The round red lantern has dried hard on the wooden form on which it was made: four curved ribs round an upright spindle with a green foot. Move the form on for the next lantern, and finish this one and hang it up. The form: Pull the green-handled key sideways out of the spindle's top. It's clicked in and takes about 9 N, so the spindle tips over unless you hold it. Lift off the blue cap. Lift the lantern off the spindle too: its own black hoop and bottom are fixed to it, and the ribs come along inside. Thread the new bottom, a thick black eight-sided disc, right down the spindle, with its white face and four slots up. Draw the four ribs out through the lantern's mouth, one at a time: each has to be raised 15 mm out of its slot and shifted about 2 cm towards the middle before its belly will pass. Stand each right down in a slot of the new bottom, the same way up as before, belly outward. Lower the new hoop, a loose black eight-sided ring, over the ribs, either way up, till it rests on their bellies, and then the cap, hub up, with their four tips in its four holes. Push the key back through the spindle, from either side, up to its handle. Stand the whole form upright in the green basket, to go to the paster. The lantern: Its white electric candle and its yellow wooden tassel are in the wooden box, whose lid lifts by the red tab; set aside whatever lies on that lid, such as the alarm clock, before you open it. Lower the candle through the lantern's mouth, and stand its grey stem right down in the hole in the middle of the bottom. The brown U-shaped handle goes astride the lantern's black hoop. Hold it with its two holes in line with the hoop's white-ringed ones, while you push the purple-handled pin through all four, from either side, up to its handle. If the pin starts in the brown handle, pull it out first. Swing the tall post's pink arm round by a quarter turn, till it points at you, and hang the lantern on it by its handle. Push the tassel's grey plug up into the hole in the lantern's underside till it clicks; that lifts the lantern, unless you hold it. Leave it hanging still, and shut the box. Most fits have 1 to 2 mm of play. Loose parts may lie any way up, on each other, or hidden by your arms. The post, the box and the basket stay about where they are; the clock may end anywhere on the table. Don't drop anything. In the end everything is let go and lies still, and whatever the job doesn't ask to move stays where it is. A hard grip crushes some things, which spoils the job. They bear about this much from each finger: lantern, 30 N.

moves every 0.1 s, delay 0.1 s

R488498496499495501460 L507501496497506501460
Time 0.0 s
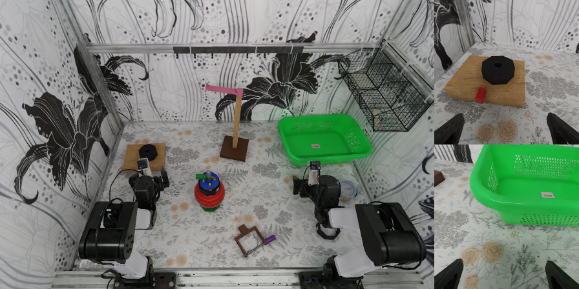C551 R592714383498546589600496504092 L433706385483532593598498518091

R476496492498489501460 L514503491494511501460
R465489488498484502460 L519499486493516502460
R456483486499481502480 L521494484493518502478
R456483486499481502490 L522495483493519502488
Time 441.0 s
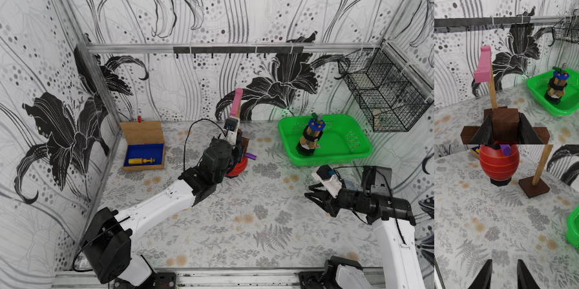C551 R573673343436557551562500578030 L516646384535512593593504464025

R498498498 L477438500511485492490
L481443498511488492490
L486452501510492492490
L489460503509494493490
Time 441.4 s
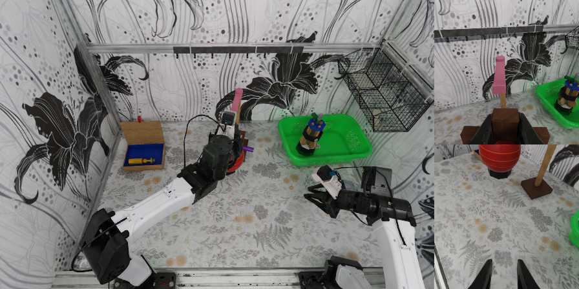C551 R572672343435557550562501579030 L513640385527509596596504473025

L492462505508496494490
L494461506508497493490
L494460507509497493490
L494461508509497493490
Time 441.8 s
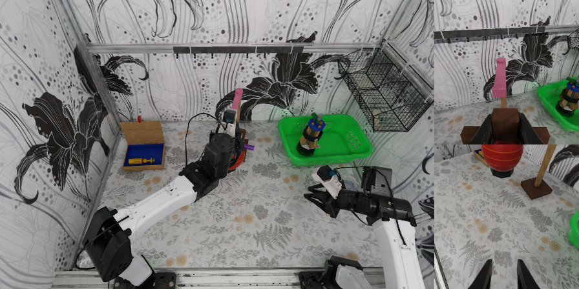C551 R572672343435557550562501579030 L513639387525509596597504474025

L493461505509497493490
L494461502509498493490
L493460499509498493490
L493460499509498493490
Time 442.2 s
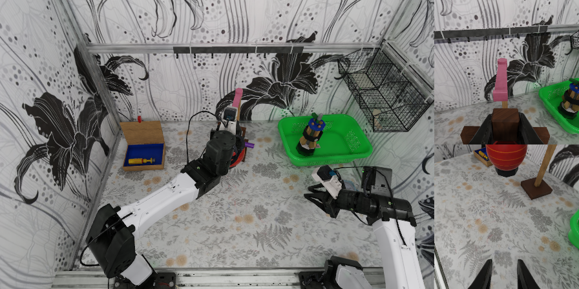C551 R572672343435557550562501579030 L514639389524509597597505475025

L493461499509498493490
L492462499509498493490
L493466499508498494490
L493474498506499495490
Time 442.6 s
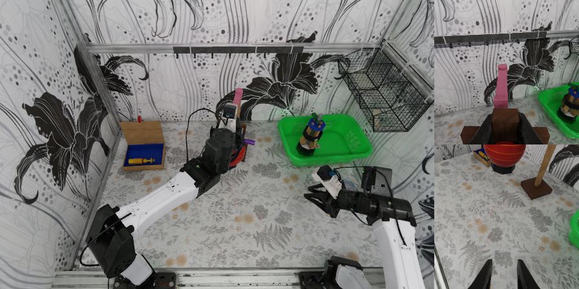C551 R572672343435557550562501579030 L513634389524505597597503476025

L494481498505499496490
L496488497503499497490
L496491497
L497494496
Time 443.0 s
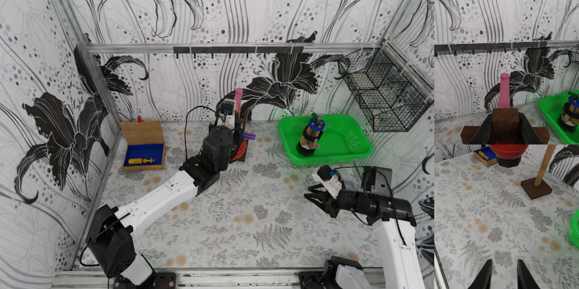C551 R572672343435557550562501579030 L513631390523501597597502477025

L498495497
L500498498
L501501499
L502504500
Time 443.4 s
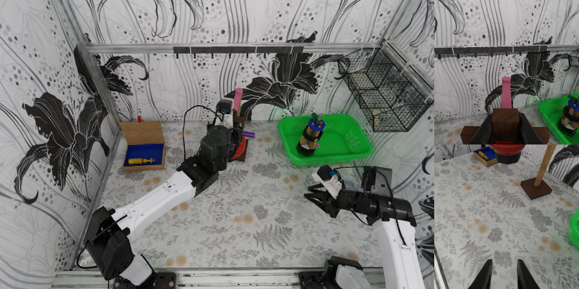C551 R572672343435557551562501579030 L511629389523499597597500477025

L502504500
L502504500
L502504500
L501504501
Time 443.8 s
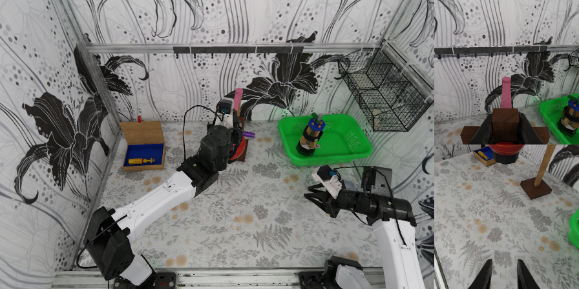C551 R572672343435557551562501579030 L511629389523499597597500477025

L501504501
L501503501
L502504500
L501503501
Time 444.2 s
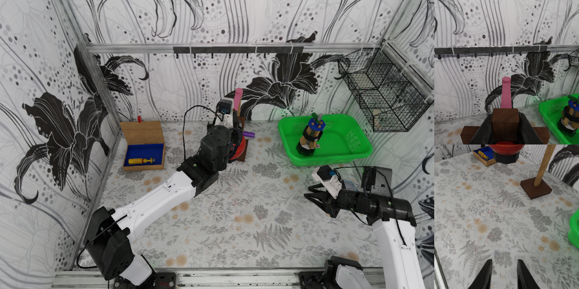C551 R572672343435557551562501579030 L511629389523499597597500477025

L501503501
L501503501
L501503501
L501503501
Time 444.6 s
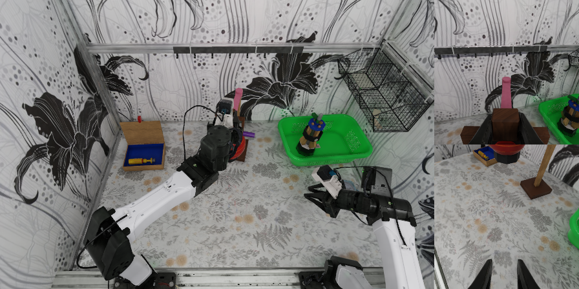C551 R572672343435557551562501579030 L511629389523499597597500477025

L501503501
L501503500
L501503500
L501503501
L501503501
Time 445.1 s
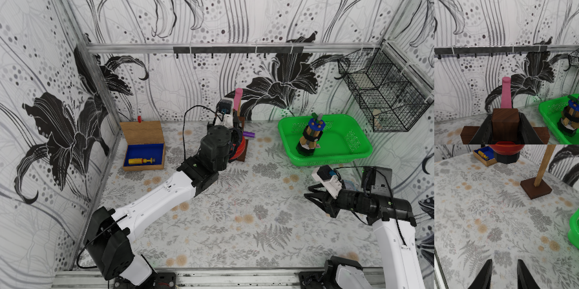C551 R572672343435557551562501579030 L511629389523500597597501477025

L501503501
L501502500
L501503500
L501502501
L500502501
L500502501
hold
L501502500
L502501505
L504501511
L506499516
L505494519
L502487519
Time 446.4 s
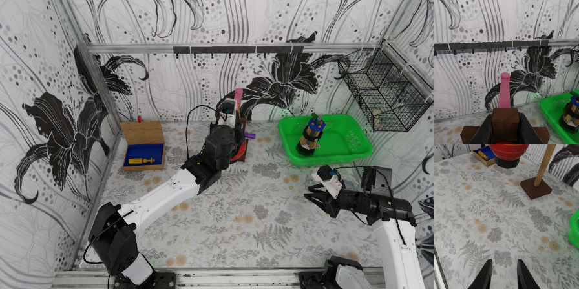C551 R572672343435557551562501579030 L513633392523502597597502477025

L502485518502500498490
L502485518502500498490
L504487518
L504490518
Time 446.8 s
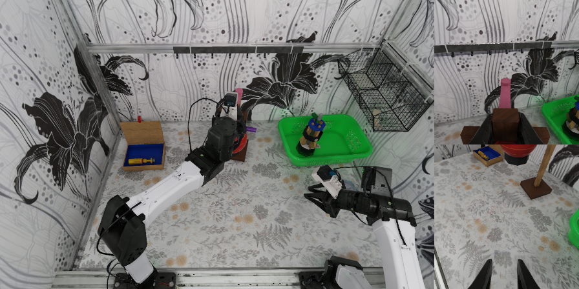C551 R572672343435557551562501579030 L515631398522502598598502478025

L503490518502500499490
L502493516
L501495513503499498490
L500498509503500498490
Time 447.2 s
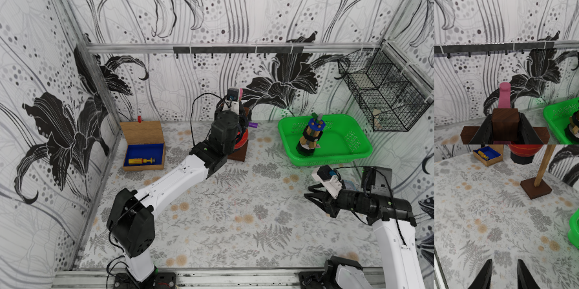C551 R572672343435557551562501579030 L516632404521503598598502479025

L500497506503500497490
L498493504504500497490
L497494502504500497490
L498498502503500497490
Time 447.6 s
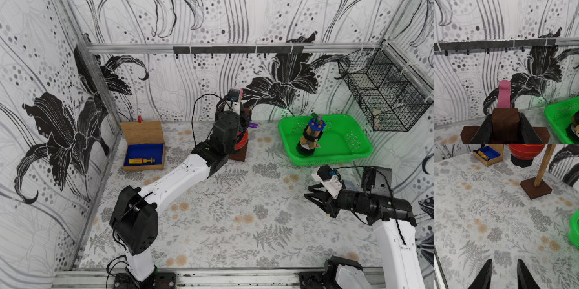C551 R572672343435557551562501579030 L517634405521503598598502479025

L498501502503500498490
L498503502
L498504502
L498505502
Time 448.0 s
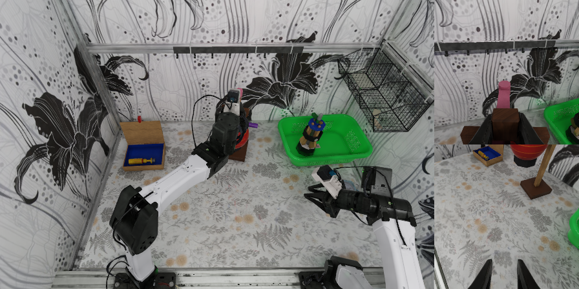C551 R572672343435557551562501579030 L517634405521501598598501479025

L498505502
L497505502
L498506502
L498506502
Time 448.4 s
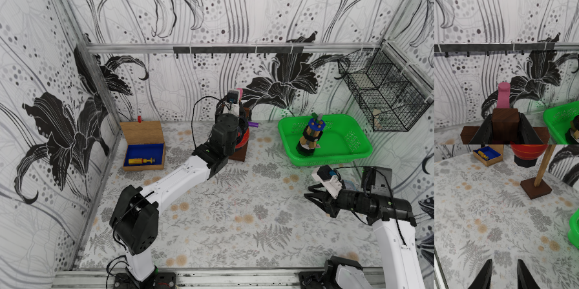C551 R572672343435557551562501579030 L517634405521499598598500479025

L497506502
L498506502
L498506502
L498506502498500502490
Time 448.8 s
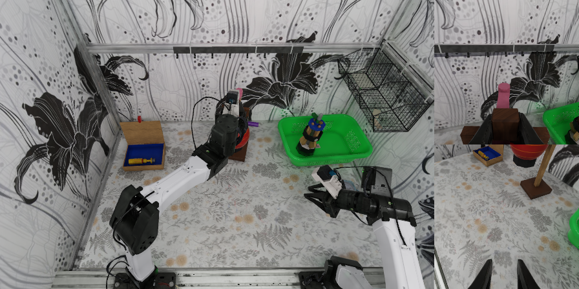C551 R572672343435557551562501579030 L517634405522498598598499478025

L498506502497499502490
L498506501497499502490
L499506501497499502490
L499506501497499502490
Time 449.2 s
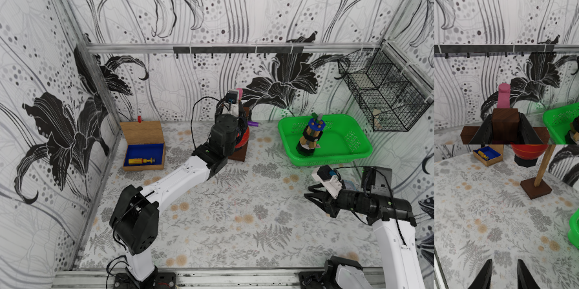C551 R572672343435557551562501579030 L517634406522497598598499478025

L499506501498499502490
L499506501498499502490
L499505501498500502490
L499506501498500502490
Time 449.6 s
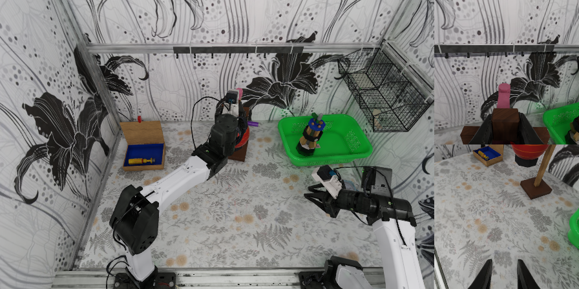C551 R572672343435557551562501579030 L517634406522498598598499478025

L500505501
L500505500
L501505500
L501505500
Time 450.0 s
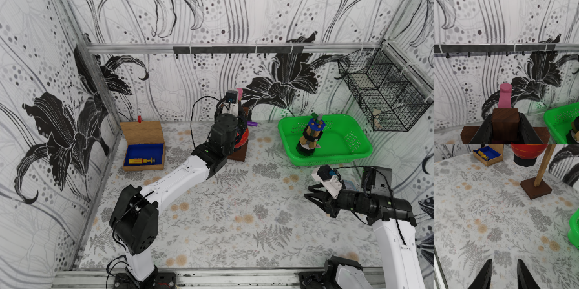C551 R572672343435557551562501579030 L516634406521498598598500479025

L501505500
L501504500
L501504500
L501504500
L501505500
L501504500
L501504500
L501504500
L501503500
L501503500
L501504500
L501505500
L501508500
L501510500
R498493512502508501516 L501511500
R495486525504516502516 L501510501
R488479532507521503509 L501510501498500501518
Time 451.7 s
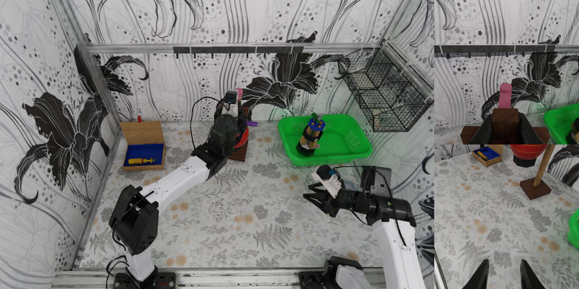C551 R571671344436556552563500578041 L516634406521497598598499479025

R485477537508525505500 L501510501498500501518
R488480536507526506500 L501510501498500501516
R488479537508529507500 L501506501
R487480538509531507500 L501504500
